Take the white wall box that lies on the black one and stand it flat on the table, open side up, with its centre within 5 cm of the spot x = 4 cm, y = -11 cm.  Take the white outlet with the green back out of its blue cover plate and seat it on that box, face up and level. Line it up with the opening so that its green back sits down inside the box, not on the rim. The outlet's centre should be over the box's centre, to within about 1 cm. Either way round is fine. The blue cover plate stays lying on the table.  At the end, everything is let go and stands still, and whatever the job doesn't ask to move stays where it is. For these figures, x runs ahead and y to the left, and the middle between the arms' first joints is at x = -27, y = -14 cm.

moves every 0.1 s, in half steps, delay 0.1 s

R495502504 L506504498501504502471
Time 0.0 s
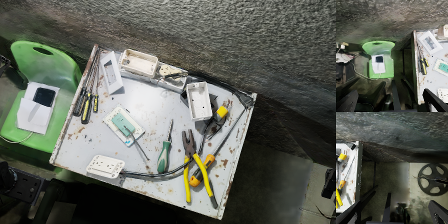C576 R597706263514588546596500471094 L391707334518588544594498466095

R488506509500498500500 L511508496499508503471
R476512515500496500500 L524516491499518504484
R466518523503494501500 L536522487499526509500
R453522534504494501500 L547530483500538513500
R445522541508494499500 L555532480503544514500
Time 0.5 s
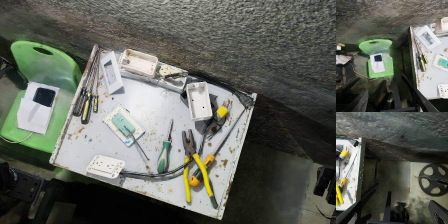C576 R592709265511589545597500476094 L395711332520590540591499458066

R440522547510494498500 L554532478503546514500
R442522551510496498500 L553528481505546513500
R460512542510500498500 L536518489506534511500
R459514545512500498500 L536520489506534511500
R454520549510500498500 L542524487504536511500
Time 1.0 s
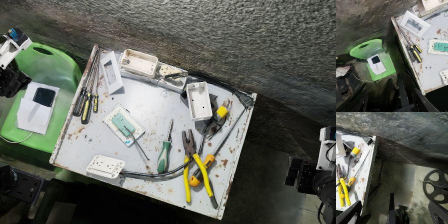C576 R579715272507588546599500485094 L406718328523592532576504435066

R458518543508500499500 L536520489504532511500
R455518546509498501500 L540524488504534511500
R453522551509498501500 L543530489502536512500
R459524545506500500500 L537530491500532511500
R452526549506498500500 L541532489500534511500
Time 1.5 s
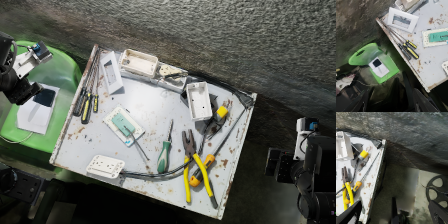C576 R569720279504587549600500491094 L414723324524593527558509419066

R451526552508498499500 L543534489500536513500
R457520545509498501500 L538530488500532511500
R451524547509496501500 L540532488500534511500
R448526551509496501500 L542534487500536513500
R452522545508496499500 L538530486500532511500
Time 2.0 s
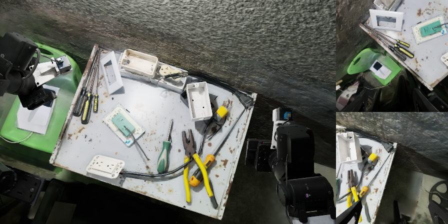C576 R558725286502586550600499497094 L422729322523595521540511409066

R449526548506496500500 L539532486500534513500
R448526551507496502500 L541534485500536513500
R454522544507498502500 L538530486500532511500
R447522549507496502500 L539534486498536511500
R444522552509496501500 L541536485498538513500
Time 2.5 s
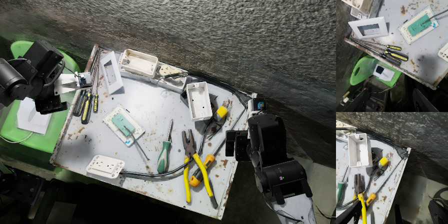C576 R548732293499586551600499504094 L430734319521597515518512402066

R451518546509496501500 L537530485500534511500
R446516551511494502500 L541532483500536511500
R441512555511494502500 L543530484500538511500
R448506551511496502500 L538526486500532511500
R443514555511496502500 L544528486500536511500
